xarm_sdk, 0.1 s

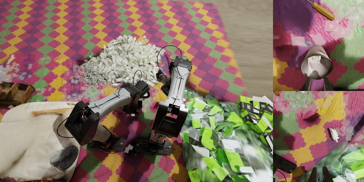R 240 -197 173, -1 0 -100, 65 -76 -1, 11. L 165 -6 82, 4 -5 -100, 4 -100 5, 20. Camera -179 -30 907, 51 1 -86, 7 -100 2
right.set_servo_cartesian([240.1, -196.5, 172.5, -179.5, 0.6, 40.4])
right.set_gripper_position(101)
left.set_servo_cartesian([165.3, -5.8, 82.0, 177.2, -1.9, 2.2])
left.set_gripper_position(188)

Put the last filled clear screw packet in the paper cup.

right.set_servo_cartesian([240.3, -196.5, 172.5, -179.6, 0.5, 40.4])
right.set_gripper_position(100)
left.set_servo_cartesian([172.7, 27.6, 137.4, 177.8, -1.8, 2.1])
left.set_gripper_position(181)
